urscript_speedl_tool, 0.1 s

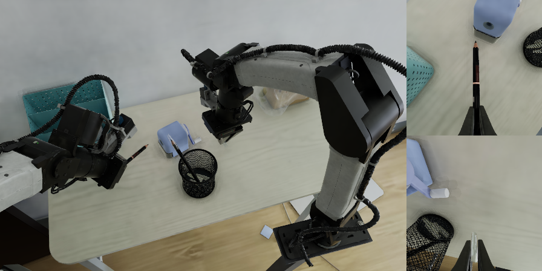R 50 666 413, -7 99 -9, 88 11 46, 9. L -190 647 327, 29 88 38, 83 -3 -55, 6. Camera 740, 0 84 54, 100 0 0

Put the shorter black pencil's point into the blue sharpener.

speedl(in_tool([-0.099, 0.063, 0.111, -0.09, -0.12, -0.38]), a=5) # right
rq_move(251) # right
speedl(in_tool([0.000, 0.000, -0.004, -0.02, 0.03, 0.00]), a=5) # left
rq_move(255) # left
